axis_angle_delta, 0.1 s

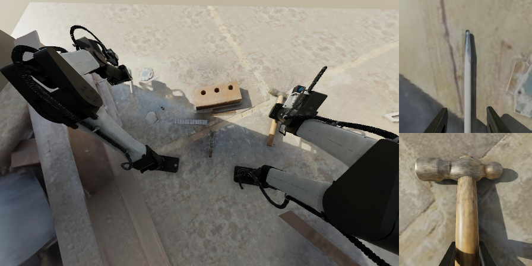R 326 -315 21, 58 -15 -80, -24 -97 0, 23. L 423 497 31, 39 16 -91, 38 -92 1, 43. Camera 57 1 565, 20 9 -98, 13 -99 -6

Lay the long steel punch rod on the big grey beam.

right position: 1.2 -0.3 3.2; rotation: -0.24 -0.97 -0.08 4.1; gripper: 0.0
left position: 0.1 0.0 -1.1; rotation: -0.10 0.36 -0.93 0.2; gripper: 4.2
